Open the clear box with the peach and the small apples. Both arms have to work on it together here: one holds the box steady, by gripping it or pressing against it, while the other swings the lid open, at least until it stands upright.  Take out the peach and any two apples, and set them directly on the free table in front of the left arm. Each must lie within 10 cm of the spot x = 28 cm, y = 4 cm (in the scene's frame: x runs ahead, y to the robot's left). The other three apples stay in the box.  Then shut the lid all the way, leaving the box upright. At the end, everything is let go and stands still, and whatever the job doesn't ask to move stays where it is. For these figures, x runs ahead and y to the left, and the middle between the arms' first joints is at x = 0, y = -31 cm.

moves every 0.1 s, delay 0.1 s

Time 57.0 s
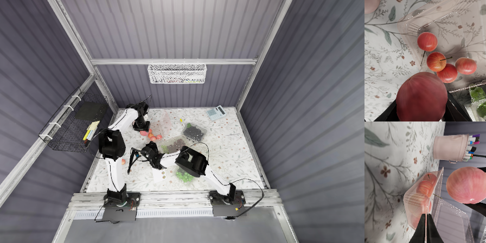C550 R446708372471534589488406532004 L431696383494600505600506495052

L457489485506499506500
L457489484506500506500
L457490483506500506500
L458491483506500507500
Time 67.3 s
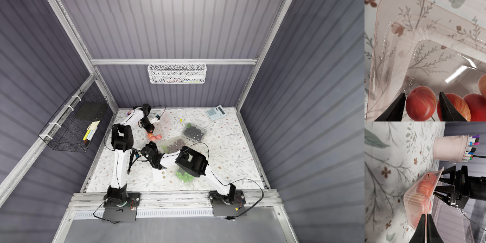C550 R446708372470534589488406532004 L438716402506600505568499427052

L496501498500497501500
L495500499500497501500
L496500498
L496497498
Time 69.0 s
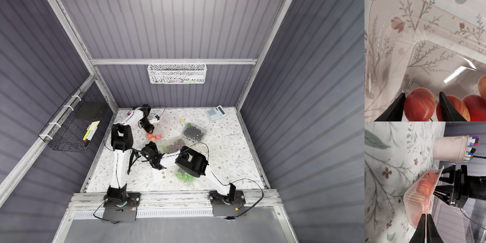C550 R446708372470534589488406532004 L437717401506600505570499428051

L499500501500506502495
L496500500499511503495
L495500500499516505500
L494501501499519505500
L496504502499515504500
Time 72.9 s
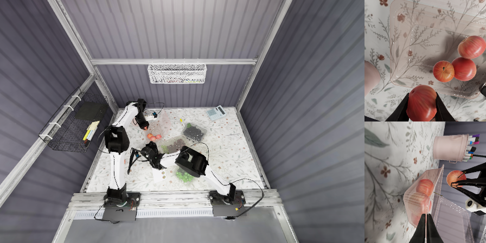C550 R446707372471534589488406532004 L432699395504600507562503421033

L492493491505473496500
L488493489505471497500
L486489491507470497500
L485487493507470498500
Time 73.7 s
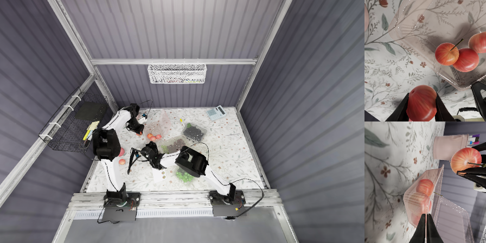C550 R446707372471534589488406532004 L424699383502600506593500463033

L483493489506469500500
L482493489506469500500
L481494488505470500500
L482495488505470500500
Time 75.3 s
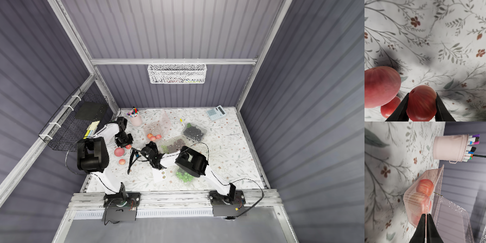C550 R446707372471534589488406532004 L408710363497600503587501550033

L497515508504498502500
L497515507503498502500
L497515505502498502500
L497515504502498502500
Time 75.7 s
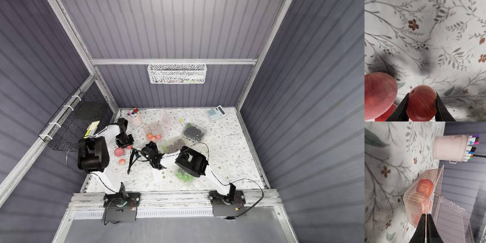C550 R446707372471534589488406532004 L407713364497600505587500550033

L497515504502498501500
L497513504502498501500
L497510504502498501500
L498507504502498501500
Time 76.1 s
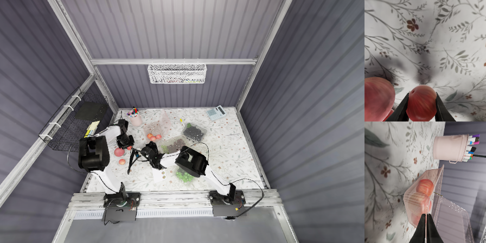C550 R446707372471534589488406532004 L407715364497600505586500550033

L499506503
L499506502
L499506502
L499505502
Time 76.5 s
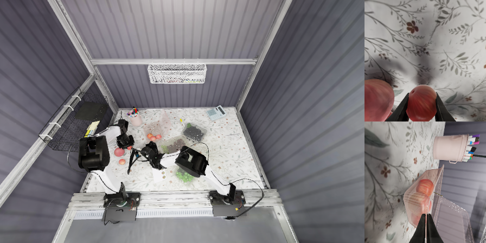C550 R446707372471534589488406532004 L407716364497600506586500551033

L499503502
L499501501
hold
hold
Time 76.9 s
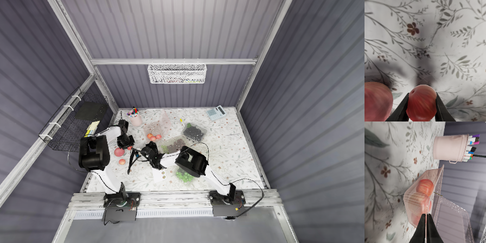C550 R446707372471534589488406532004 L407717365496600507585500552033

hold
hold
L500500500500500500523
L500500500500500500523
L500500500500500500514
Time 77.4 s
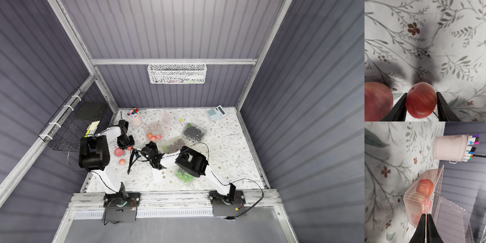C550 R446707372471534589488406532004 L407717365496600507585500552055

hold
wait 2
L500482500
L500465500
L503446502
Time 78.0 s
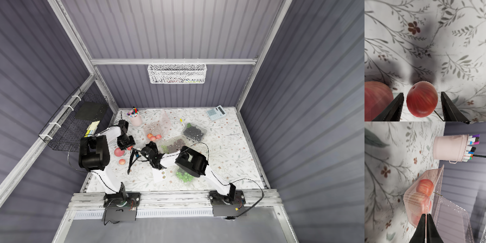C550 R446707372471534589488406532004 L407716364496600504585501552056

L506432506503501501500
L523431511508502501500
L539437513510502501500
L546452513509502501500
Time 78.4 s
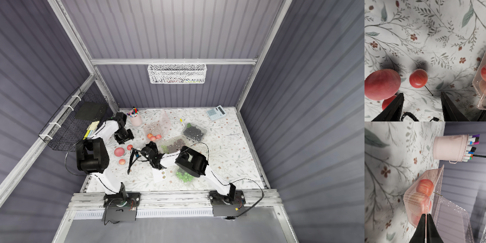C550 R446707372471534589488406532004 L412698369495599512586498550056

L542462515509501500500
L535467516510499501500
L523474512508498501500
L523474514509498501521
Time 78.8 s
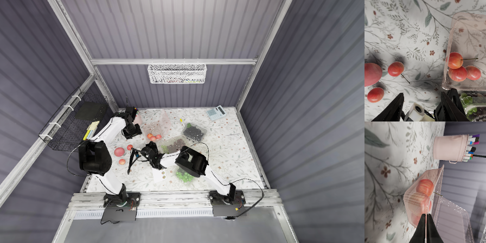C550 R446707372471534589488406532004 L424690373495598519588495547056

L527474517510499501521
L533471521511500501511
L527477518509500500500
L526480518509499501500
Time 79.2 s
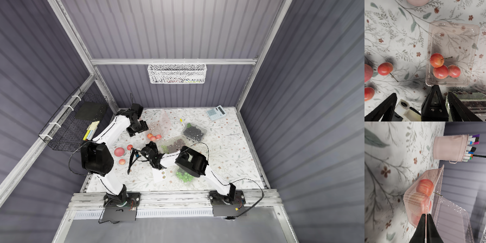C550 R446707372471534589488406532004 L435683378495596529589491545077

L527481518509499501500
L532477523511500501500
L528479519510500501500
L527479519510500501500
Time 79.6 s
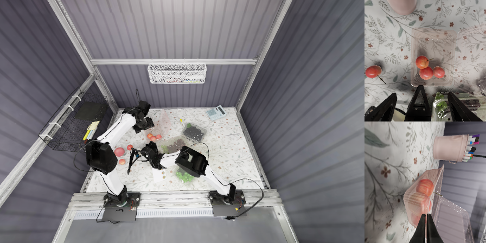C550 R446707372471534589488406532004 L444679383495593536590489543077

L528479521511500501500
L534477525512500501500
L528480519510500501500
L530483519509500500500
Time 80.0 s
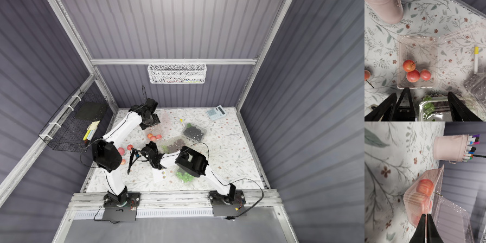C550 R446707372471534589488406532004 L454674388494590543591486540077

L530485520508499500500
L534486523508499500500
L538491521505499501500
L539496519503499501500
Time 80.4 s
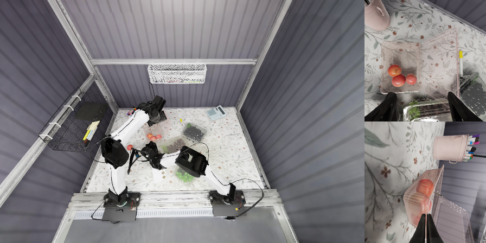C550 R446707372471534589488406532004 L465672394495587549591484539077

L534498516
L527509511
L522517508
L513513504
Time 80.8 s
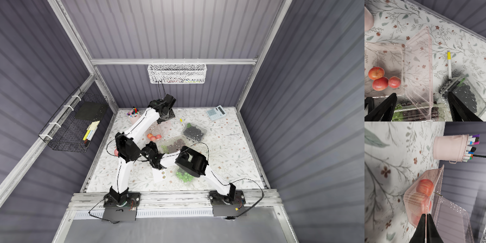C550 R446707372471534589488406532004 L475674399495586550591483539077

L506515503
L500514502
L497515502503500499500
L499500504506500497500
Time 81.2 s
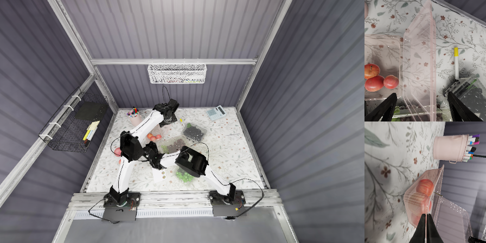C550 R446707372471534589488406532004 L476688397490590543591491540077

L502486507509500495500
L503479508510500495500
L502481507509500495500
L501486505508500496500
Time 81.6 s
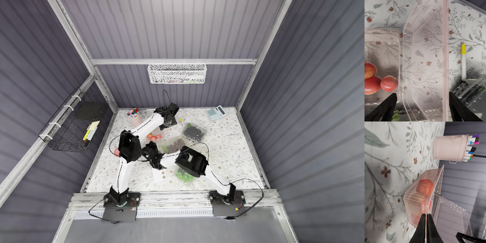C550 R446707372471534589488406532004 L476691398491589545591489540077

L500489505507500497500
L500488505506500497500
L500486506507500497500
L500483506507500497500
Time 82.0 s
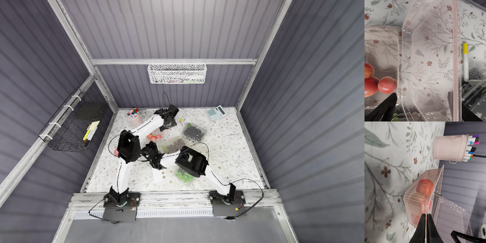C550 R446707372471534589488406532004 L476694397491589545591489540077

L500481505506500497500
L500478506506500497500
L500478505506500497500
L500478505506500498500
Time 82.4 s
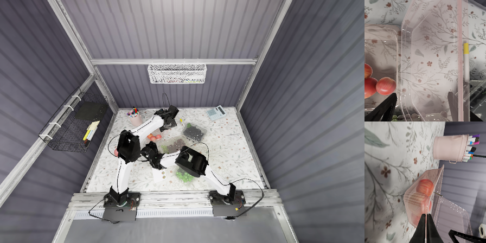C550 R446707372471534589488406532004 L476695397491589546591488540077

L500478505506500498500
L499481504505500498500
L499486504504500499500
L499494503
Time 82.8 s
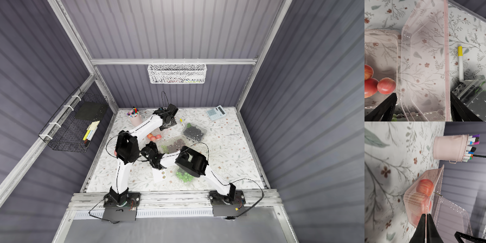C550 R446707372471534589488406532004 L476689398494586550590484540077

hold
L500502501
L500503501
L501502501
L501502501
L501502500
L501502500
L501502500
L501502500
L501502500
L500502500
L500502500
L500502500
L500502500
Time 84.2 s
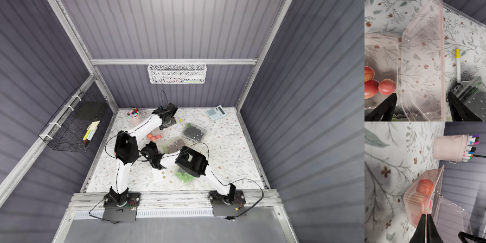C550 R446707372471534589488406532004 L476688399493586551590484539077

L500502500
L501502500
L500502500
L487498494
L474494488
L467491484
L463479482
L463472482503501497500
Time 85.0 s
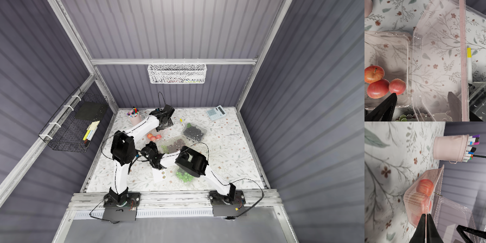C550 R446708372471534589488406532004 L467690395490587549590487541077

L476478486502502496500
L475485485501502497500
L473492483501503497500
L478498483499503498500
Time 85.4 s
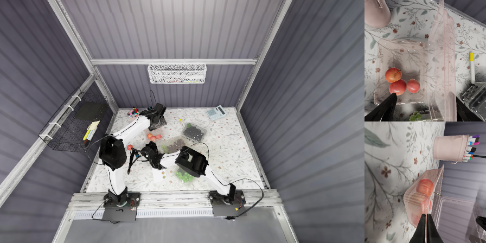C550 R446708372471534589488406532004 L457685392491586550590486541077

L475498484500502497500
L476500485501502497500
L473507481501502497500
L473509483501502497500
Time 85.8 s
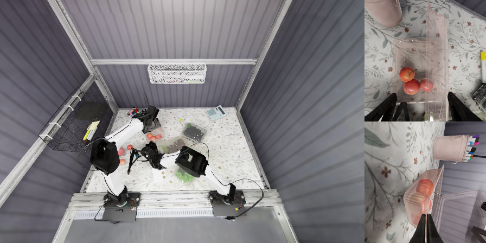C550 R446708372471534589488406532004 L447687387490587549590487541077

L479509487502503497500
L484509490502503497500
R500500500500500500521 L490508492502503497500
R500500500500500500521 L493506493502503496500
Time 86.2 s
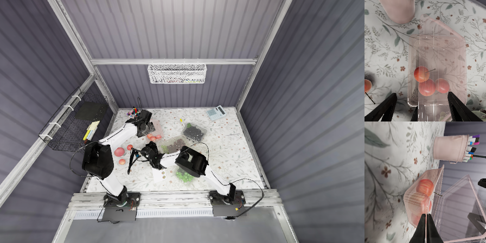C550 R446708372471534589487406532011 L439692384490587548590487541077

R500500501500500500513 L496503494503503496500
L498502494503502496500
L499500495502502497500
L500500495502502497500
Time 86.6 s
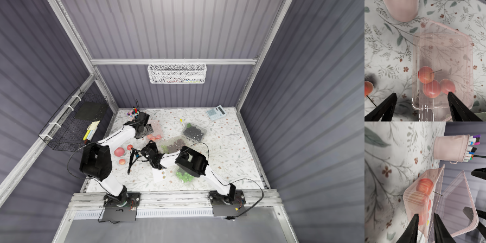C550 R446708372471534589487406532024 L437694383491587549590486541077

R493499491500498500500 L500501495502502497500
R487499482500496500500 L499502494501501497500
R483499475500494500500 L499503494501501497500
R479498468500493500500 L498504493501501497500
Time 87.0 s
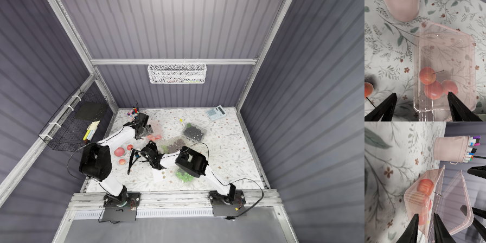C550 R444708370469534589486406532024 L436695383491586549591486540077

R487493468500495500500 L496510492501502497500
R496489473 L495512492501502497500
R503488483 L497508493502502497500
R507482488 L499507495502502496500
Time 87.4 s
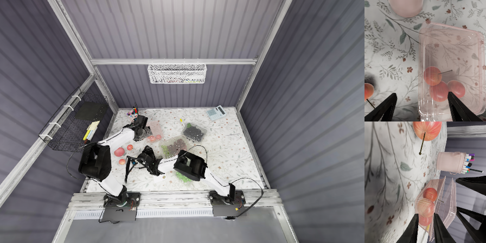C550 R441710360464536586482407532024 L434700381491587548591487541077

R506477490501502503500 L500506496503502496500
R506476489502501503500 L500506496503501496500
R504478489502501503500 L501505496502501497500
R503483492501501503500 L502503497502501497500
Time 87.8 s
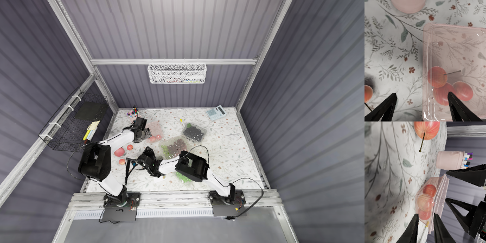C550 R442706358465536586483407532024 L433703381491587549590487540077

R502485496501501503500 L502504497502502497500
R502487498 L502507496501501497500
R502487498 L501510495501501497500
R502486498 L501510493
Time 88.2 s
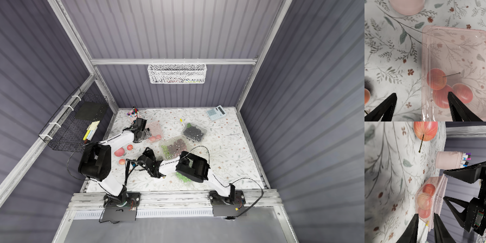C550 R442706357465536586483407532024 L433704382492585552590485540077

R502486498 L501509492498501498500
R501487498 L501509489497501498500
R500492498 L501509489497502498500
R500498499 L501509489497501498500
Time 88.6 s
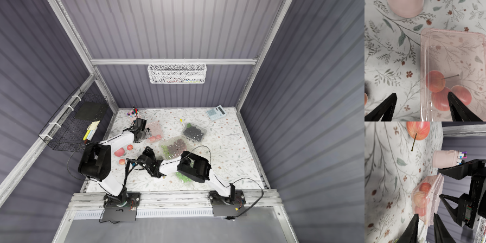C550 R443702357464534587486406531024 L433704383492584553590483540077

R500502499 L501509489496501498500
R500503500 L500508489496501499500
R500502500 L500508489495501499500
R500502500 L500508489496501500500
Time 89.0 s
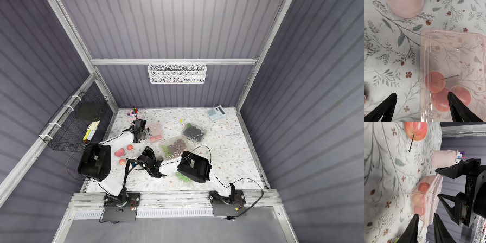C550 R443702357465534587486406531024 L433704383493584554590482539077

R500502500 L500507491496501500500
R500502500 L499507492496501501500
R500502500 L499506493496501501500
R500502500 L499506493496500501500
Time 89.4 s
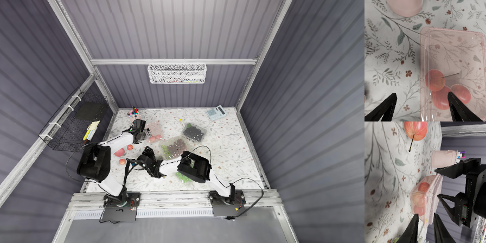C550 R443702357465534587486406531024 L433704382494584554590481539077

R500502500 L499506494496500501500
L499506494496500501500
L499505494496500501500
L499506494496500501500
L499506494496500501500
L499505494496500501500
L499506494496500501500
L499505494496500501500
L499505494496500501500
L499495494496500501500
L499485493496500501500
L498474487497500501500
L498464485
L498456486503500500500
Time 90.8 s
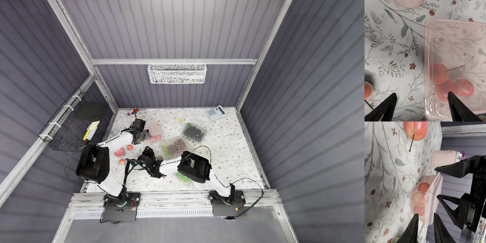C550 R443702357465534587486406531024 L432703375493589544591487540077

L500449493508500499500
L502454506511499498500
L504461516513499497500
L506469523514499497500
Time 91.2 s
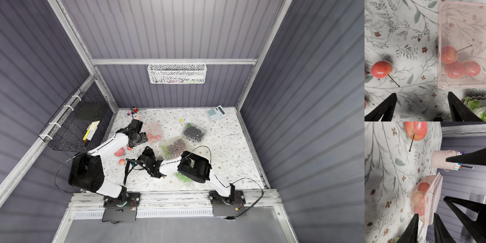C550 R443702357465534587486406531024 L430698366492592539591491541077

L507471526514499497500
L507470527515499497500
L507470528516499497500
L506472526515499497500
